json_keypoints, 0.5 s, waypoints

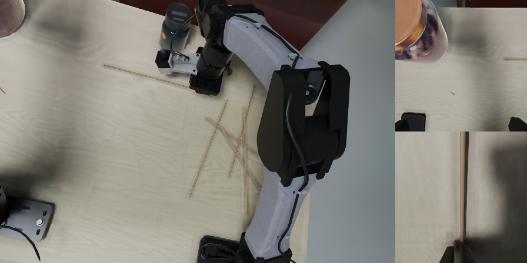R 366 -83 20, -2 0 -100, 100 0 -2, 8. L 279 301 306, 46 1 -89, 2 -100 -1, 92. Camera -7 7 702, 36 -14 -92, 18 -96 22
{"right": {"points": [368.8, -83.1, 140.1, 351.9, -83.5, 20.4, 380.1, -83.5, 19.8]}, "left": {"points": [223.5, 299.6, 412.8, 279.8, 245.3, 305.9, 277.7, 357.3, 306.6]}}

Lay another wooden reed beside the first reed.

{"right": {"points": [262.4, -158.8, 187.8, 243.8, -145.6, 68.2, 276.2, -170.6, 67.4]}}
